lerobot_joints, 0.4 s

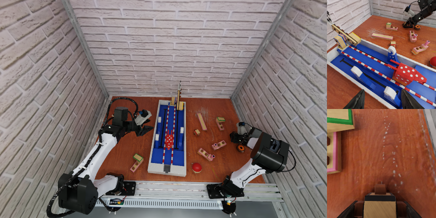R joints -39 101 40 10 -22 -26, 352 -475 16, 69 -2 -73, -3 -100 0, 57. L joints -10 66 53 -26 46 31, 288 130 244, 39 -80 -45, -90 -44 0, 51. Camera -118 50 890, 63 1 -78, 2 -100 1
{"right_j1.pos": -39.3, "right_j2.pos": 101.0, "right_j3.pos": 40.1, "right_j4.pos": 10.0, "right_j5.pos": -22.3, "right_j6.pos": -25.6, "right_grip.pos": 63, "left_j1.pos": -10.4, "left_j2.pos": 66.1, "left_j3.pos": 52.8, "left_j4.pos": -26.0, "left_j5.pos": 46.0, "left_j6.pos": 30.9, "left_grip.pos": 56}

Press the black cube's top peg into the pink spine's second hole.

{"right_j1.pos": -39.4, "right_j2.pos": 101.5, "right_j3.pos": 39.7, "right_j4.pos": 11.8, "right_j5.pos": -22.6, "right_j6.pos": -25.6, "right_grip.pos": 18, "left_j1.pos": -10.4, "left_j2.pos": 66.1, "left_j3.pos": 52.8, "left_j4.pos": -26.0, "left_j5.pos": 46.0, "left_j6.pos": 30.9, "left_grip.pos": 56}
